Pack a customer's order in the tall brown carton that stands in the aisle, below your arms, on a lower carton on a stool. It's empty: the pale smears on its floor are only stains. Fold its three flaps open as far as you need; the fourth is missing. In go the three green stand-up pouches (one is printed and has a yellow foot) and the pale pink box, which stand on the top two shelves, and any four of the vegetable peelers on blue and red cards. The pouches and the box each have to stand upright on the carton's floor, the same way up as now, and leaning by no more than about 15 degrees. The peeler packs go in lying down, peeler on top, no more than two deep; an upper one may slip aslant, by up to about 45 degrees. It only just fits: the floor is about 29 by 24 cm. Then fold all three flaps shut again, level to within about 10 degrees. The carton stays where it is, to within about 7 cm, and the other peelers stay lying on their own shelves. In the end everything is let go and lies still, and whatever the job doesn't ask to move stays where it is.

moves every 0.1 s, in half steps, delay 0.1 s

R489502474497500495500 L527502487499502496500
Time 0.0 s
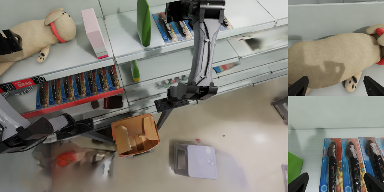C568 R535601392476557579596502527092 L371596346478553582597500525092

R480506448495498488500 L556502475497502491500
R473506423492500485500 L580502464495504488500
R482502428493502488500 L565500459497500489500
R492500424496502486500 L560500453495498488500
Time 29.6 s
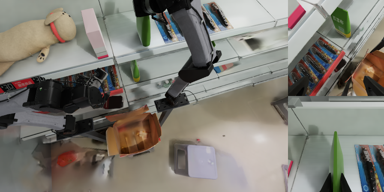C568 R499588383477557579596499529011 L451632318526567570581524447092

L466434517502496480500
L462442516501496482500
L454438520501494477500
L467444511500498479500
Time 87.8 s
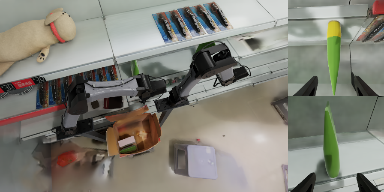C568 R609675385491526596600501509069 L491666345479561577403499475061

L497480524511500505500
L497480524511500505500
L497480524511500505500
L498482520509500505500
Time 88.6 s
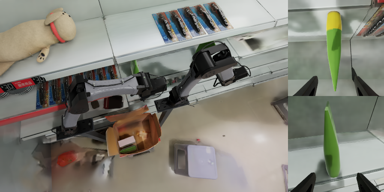C568 R609675385491526596600502509069 L491664349478556580403498475061

hold
hold
R493498523501496498500 L494504525496500499500
R486498546502490499500 L490508553492500498500
R482498559504488501500 L486510573490500497495
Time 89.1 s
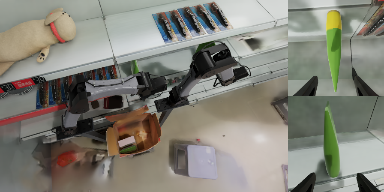C568 R608674386490526596599501510069 L490664352477556580403497474061

R479500569503486503500 L487514578487502496495
R489502565503492503500 L495516563485506493494
R494502561 L503516551483508493500
R499500558502502501494 L506516543481508492495
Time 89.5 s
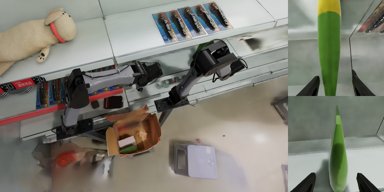C568 R604674396481523595598502519069 L486664365475558577404496472054

R502504555500504500494 L506514542482508490500
R505508537498506501489 L511512526486508492490
R508510523498508501492 L515512511488506492492
R511508512498508501500 L522510496490508493495
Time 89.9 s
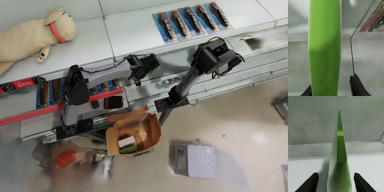C568 R603673402480522595598501520058 L484665371475561575404496472045

R508510509498506499500 L521510494492506493500
R504512507496506501500 L515510492492506493500
R504514507496506501500 L515510492492504493500
R502512507496504501493 L512508493493504494493
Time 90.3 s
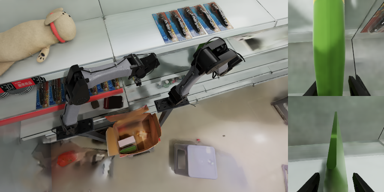C568 R604673403482522596598501518056 L485665371477563574404496474042

R501512504498502501493 L510504495495502494493
R500508500 L507502496
R498504499 L505500497
R496502499
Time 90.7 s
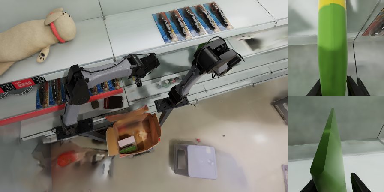C568 R605674403483523596599502517049 L486666370479566572403497475036

R496502499
R496502499500500500492 L500498500502500501492
R494502498500500500492 L498500499502500501492
R496502499 L498500501
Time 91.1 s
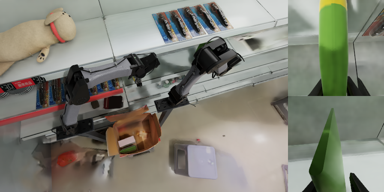C568 R605674403483523596599502517042 L486666370479566573403497475029

hold
hold
hold
R500498500500500500460 L496500499499500502472
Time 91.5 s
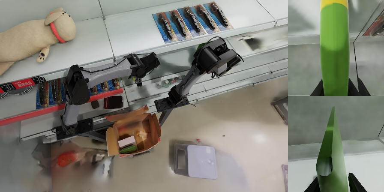C568 R604675403483523596599502517042 L486666370480566573403498475028

R500498500500500500460 L496500499499500502472
R500498500500500500470 L496500499501498502480
R500498500500500500473 L496500499501500502484
R500496500500500500473 L496500501502498501484
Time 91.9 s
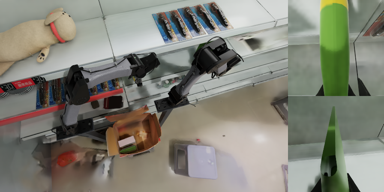C568 R604675403483524596599502517028 L486666370480565573403498475017

R500498500500500500473 L496500501502498501484
L496500501
L496500501
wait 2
R500492494 L500492492
R501486490502500501490 L502486486
R504482472 L505480470
R506480460504498501490 L509474457
R504478457 L509472457
R504476459506496500490 L508468459
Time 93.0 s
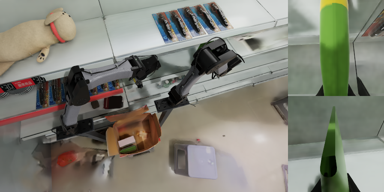C568 R605675400484524596599504515028 L488666366479565573403497475017

R500474465505494497490 L504464466
R499472468506494495490 L502462471
R500470473507494496490 L506460475
R501468475507496496490 L507458477
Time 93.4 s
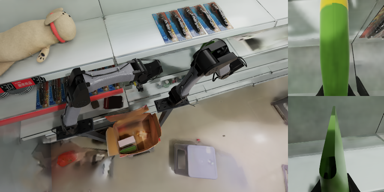C568 R605675395484525596599504515028 L488666362478565572403495475017

R503466478507496496490 L508456480502498494490
R504464478507496496490 L508456481504498493490
R506464479508494494490 L507458483504498493490
R505464485510494495490 L505466489504498495490
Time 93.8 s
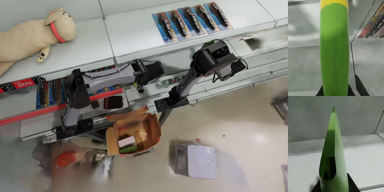C568 R605674393484525595599505515028 L489664359478566572403495475017

R503464489510494495490 L504466493504498495490
R502466494510494495490 L503466497504498493490
R504464495512496495490 L504466499504500495490
R506464495512496495490 L504468499504500495490
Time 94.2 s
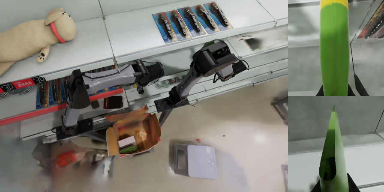C568 R605674392484526595599505516028 L489664358478566572403495475017

R504464495512496495490 L504468499504500495490
R503466497512496495490 L504472499504500495490
R500466500511494493490 L502478499
R499472504511494493490 L501484498
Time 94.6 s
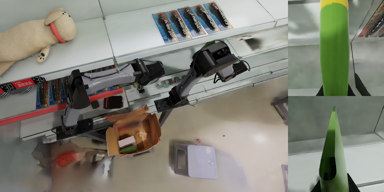C568 R606672391484524596599505516028 L490662358479566572403496475017

R499482504507496496490 L498488499
R498494501 L498490501
L499490502
L499490502
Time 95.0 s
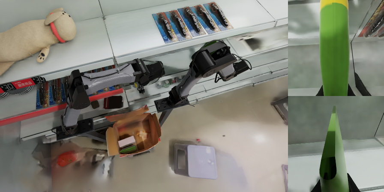C568 R606670391482522596598503518028 L490662358479566572403496475017

L499490502
L499490502
L499490502
R500504500 L499490502
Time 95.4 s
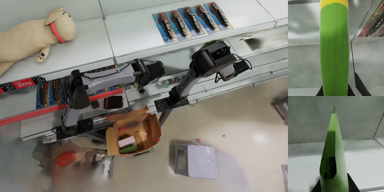C568 R606669391482521596598501518028 L490661358479566572403496475017

R498506499 L499490502
R498506499 L499492502
R498506499 L499492502
R498506499 L499496502
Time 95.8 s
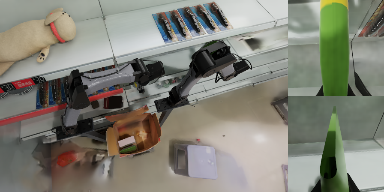C568 R606669391482521596598501518028 L489661358479566573403497475017

R498506499
R498506499
R498506499
R498506499
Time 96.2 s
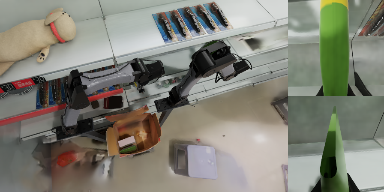C568 R606670391482521596598502518028 L489660358479565573403497475017

R498504499
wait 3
L507498471500496500490
L511492443500494500490
L510494438500494500490
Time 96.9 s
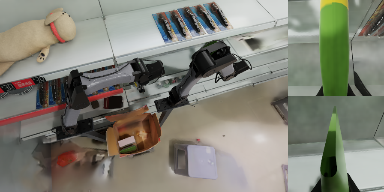C568 R606670391482521596598502518028 L490658356480565574404500473017

L507510423492492498490
L495524419485488493490
L491524426483486493490
L490524416477486485490
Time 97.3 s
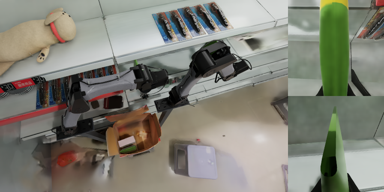C568 R606670391482521596598502518028 L493656345482566573404505471017

L489524405473484479490
L486522400471484477490
L475536396470478481490
L468556398467474486490
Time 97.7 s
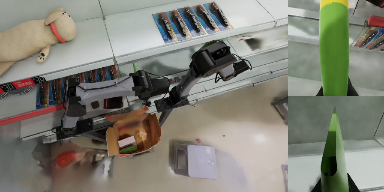C568 R606670391482521596598502518028 L494655335487571569407516466017

L464570404467470490490
L461582407468466495490
L457584408470462497490
L455582413469462499490
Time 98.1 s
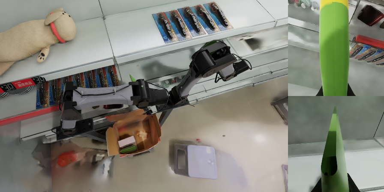C568 R606670391483521596598502517028 L492662321486579560415521453017

L452584417470458501490
L448588415472456504490
L448584422475458507490
L447590419476456511490
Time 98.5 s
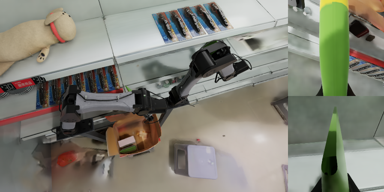C568 R606670391483521596598502517028 L488671312481584551425521438017

L447596419474452515490
L447594427476456518490
L441608426477454527490
L435618424478450531490
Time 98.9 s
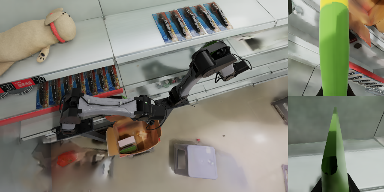C568 R606670391483521596598502517028 L486677305476587543438521424017

L441606432478456531490
L435606432479452533490
L433606432481448534490
L437592439484456533490
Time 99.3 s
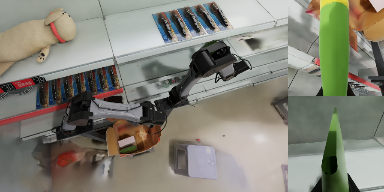C568 R606670391483521596598502517028 L483688299466587535453516413017

L432600436485454537490
L430602435484448539490
L427610432485442542490
L423614431485438543490
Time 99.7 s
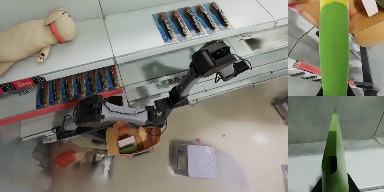C568 R606670391483521596598502517028 L480699294454585526469513406017

L432584440487450538490
L436574443487452536490
L438564448487454536490
L438566448487454538490
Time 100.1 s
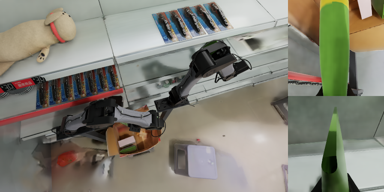C568 R606670391483521596598502517028 L477710291446582518486512402017

L441554453485462535490
L442546455486464533490
L445538460486466533490
L445538462486466533490
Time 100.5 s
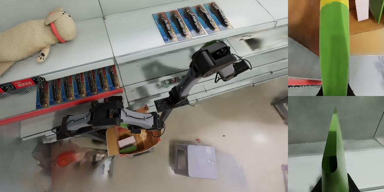C568 R606670391483521596598502517028 L477715288442581512496512401017

L441538466485468535490
L439534467485470535490
L440530465485470535490
L440530465485470535490
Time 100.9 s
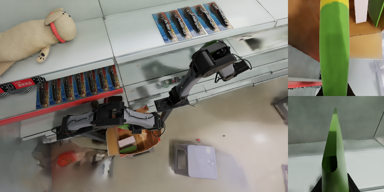C568 R606670391483521596598502517028 L476719287440580508503512401017

L440528465483472535490
L439522467484474533490
L441516468484478533490
L441512468484480533490
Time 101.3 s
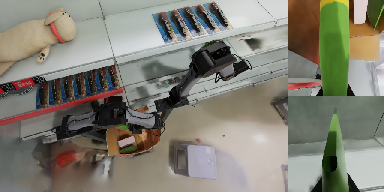C568 R606670391483521596598502517028 L476721287440579505507512401017

L441512468484482533490
L440512469484482533490
L442508470484484531490
L451496475488486528490
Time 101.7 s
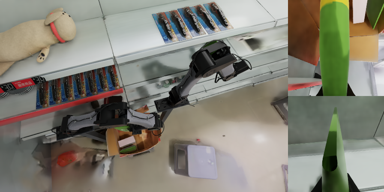C568 R606670391483521596598502517028 L474725286436577501510510401017

L460484480489490522490
L469482484493492517490
L476484491496496513490
L482490497498498508490
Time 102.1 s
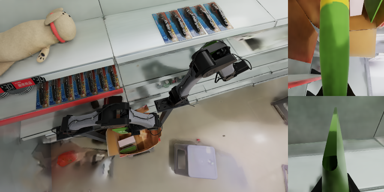C568 R606670391483521596598502517028 L471724283431572495514507401017

L488494498
L494498500
hold
L504500501
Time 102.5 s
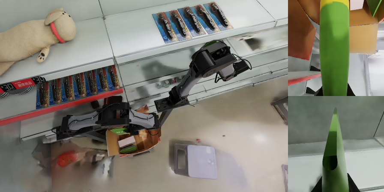C568 R606670391483521596598502517028 L468723283429570494515506401017

L504500501
L504498501
L504500501
L504500501
L504500501
L504500501
L506500502
L506500502
L506500502
L506500502
L507524504
L508548507
L508572509501498498490
L505594510
L503602511499498498490
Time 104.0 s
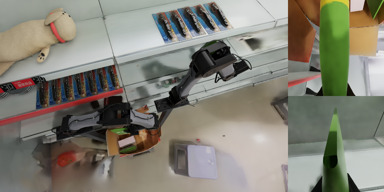C568 R606670391483521596598502517028 L468729283428569493515506401017

L505600510
L510596509498498493490
L510596507498498493490
L509596505497496495490
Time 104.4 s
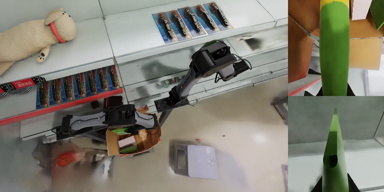C568 R606670391483521596598502517028 L467740285428569492517506402017

L505596504497496495490
L502594501497496497490
L501590498495494496490
L502588494495492496490
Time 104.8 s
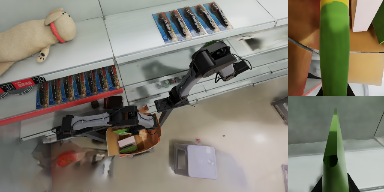C568 R606670391483521596598502517028 L467753286428569490519506402017

L500588494495492496490
L498586491495490496490
L497586491493490496490
L497584489492488498490
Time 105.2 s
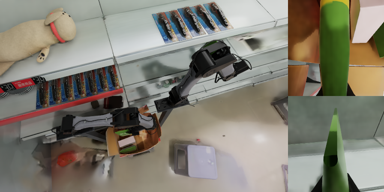C568 R606670391483521596598502517028 L467764285429570487522504403017

L497584489494488498490
L495580488494488498490
L487568488496488501490
L487550488495488503490
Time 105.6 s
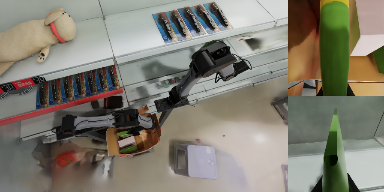C568 R606670391483521596598502517028 L468775285431571483526502403017

L486544490495488503490
L486538490495490503490
L483536488496490505490
L481528488496492505490
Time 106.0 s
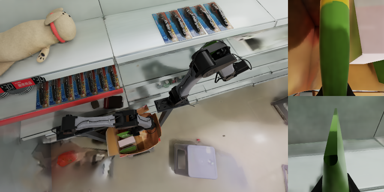C568 R606670391483521596598502517028 L468780285433572480529501404017

L477526487496492507490
L477522487496492507490
L476526489496490507490
L474526488495490509490
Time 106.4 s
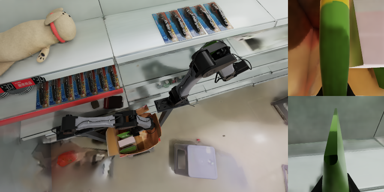C568 R606670391483521596598502517028 L467783284433571479530500405017

L476524489495492509490
L476516489495494509490
L476508489497494510490
L476508489498494508490
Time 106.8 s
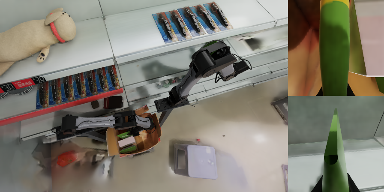C568 R606670391483521596598502517028 L467785284433571478531500405017

L476508489498494508490
L476508489496494507490
L478508489496496507490
L480508490496496507490
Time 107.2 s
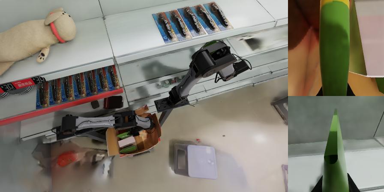C568 R606670391483521596598502517028 L467785284433571477532500405017

L481506492498498506490
L489504497
L500502500
L504502501
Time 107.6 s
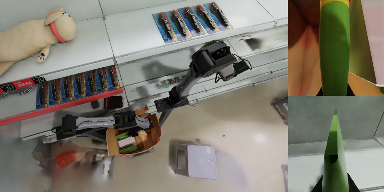C568 R606670391483521596598502517028 L464786283431568475534500406017

L506502500
L506502502
L506502502
L506502500
L504502501
L504502501
L504502501
L504502501
L504502501
L504502501
L504502501
L504502501
L504502501
L504502501
L505502497
L506502495
L506502495501500498530
L505502497501500498530
L505502497501500498524
L505502497
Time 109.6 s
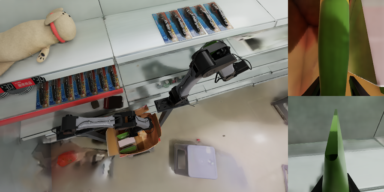C568 R606670391483521596598502517028 L464786283431568475534500406046

L505502497
L505502497
L505502497
L505502497
L505502497
L504502499
L504502499
L504496499
L504494499
L504484499
L504472501
L510456503
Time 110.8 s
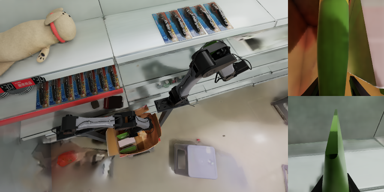C568 R606670391483522596598502517028 L462785282430567475534501406046

L527444506
L538430507503504490500
L536424507505510491500
L531416507507516492500
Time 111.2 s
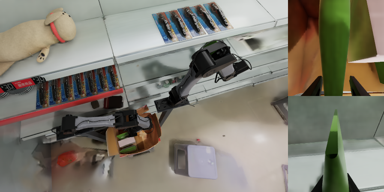C568 R606670391483522596598502517028 L463777282429567476533501406046

L528412511509522490500
L523406515511526491500
L521402521514530489500
L518422522514526489500
